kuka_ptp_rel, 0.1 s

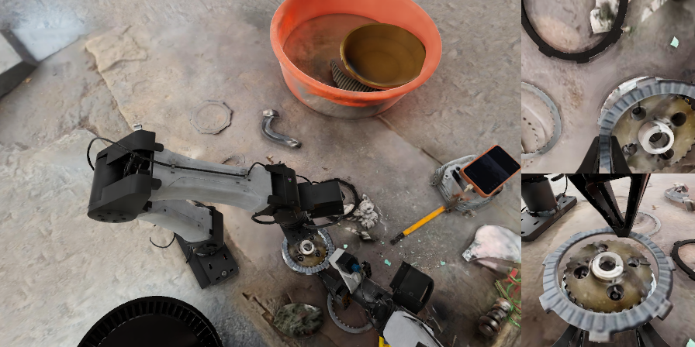R joints 27 110 42 0 -63 -64, 210 45 26, -26 87 -42, 96 27 -2, 45. L joints -27 68 38 -47 -3 -20, 200 146 59, 22 -5 -97, -12 -99 2, 11. Camera 14 3 793, 22 37 -90, 86 -52 0

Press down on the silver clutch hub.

R: GRIP(43.7)
L: PTP_REL {A1 -0.03, A2 0.04, A3 -0.06, A4 0.05, A5 0.00, A6 -0.02}
L: GRIP(0.0)
